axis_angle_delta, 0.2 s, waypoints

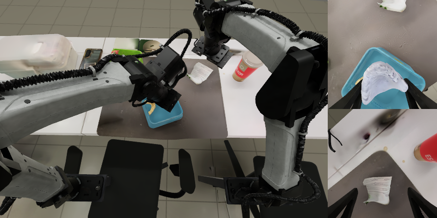R 491 -185 90, 29 -27 -92, -64 -77 2, 94. L 306 5 87, 32 -23 -92, -58 -82 1, 70. Camera 59 8 546, 40 0 -92, 2 -100 1

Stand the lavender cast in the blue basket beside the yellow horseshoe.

right gripper: 9.4
left position: 1.2 -0.5 -2.2; rotation: 0.24 0.30 -0.92 0.5; gripper: 6.5
